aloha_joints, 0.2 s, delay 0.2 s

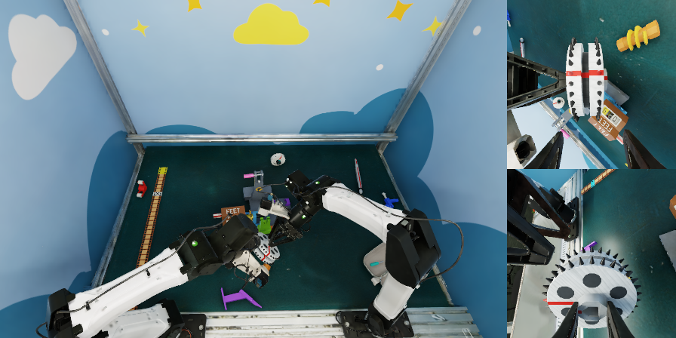R joints 39 102 79 -60 -53 -35, 205 4 169, -41 69 -60, 80 -3 -59, 29. L joints -57 63 57 -48 -11 92, 183 77 204, 47 -38 -80, -42 70 -58, 60. Camera -112 78 906, 63 -3 -78, -2 -100 2
[-0.994, 1.104, 1.000, -0.829, -0.200, 1.613, 0.66, 0.688, 1.789, 1.371, -1.039, -0.924, -0.618, 0.32]

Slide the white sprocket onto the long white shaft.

[-0.987, 1.124, 0.984, -0.764, -0.217, 1.635, 0.66, 0.687, 1.789, 1.371, -1.034, -0.932, -0.618, 0.00]
